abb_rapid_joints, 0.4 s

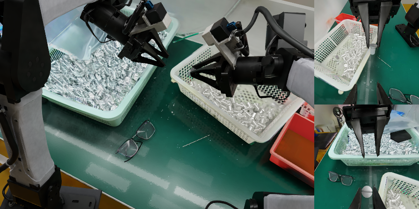R joints 1 74 48 -26 -59 -45, 288 -77 196, 29 87 -40, 94 -33 -4, 15. L joints -13 112 96 -76 59 94, 324 6 193, -21 -82 -53, -96 26 -2, 27. Camera -105 -29 611, 57 6 -82, 10 -99 0
T_ROB_R: MoveAbsJ [1.5,74.5,47.7,-25.5,-59.1,-45.1], vmax, fine, tool0;
T_ROB_R: g_MoveTo 15.0;
T_ROB_L: MoveAbsJ [-13.2,112.4,95.9,-76.0,58.7,94.1], vmax, fine, tool0;
T_ROB_L: g_MoveTo 26.6;

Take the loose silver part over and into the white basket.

T_ROB_R: MoveAbsJ [-5.1,86.5,58.7,-36.9,-54.3,-59.6], vmax, fine, tool0;
T_ROB_R: g_MoveTo 10.7;
T_ROB_L: MoveAbsJ [-12.4,119.8,110.4,-78.6,45.6,95.5], vmax, fine, tool0;
T_ROB_L: g_MoveTo 27.2;
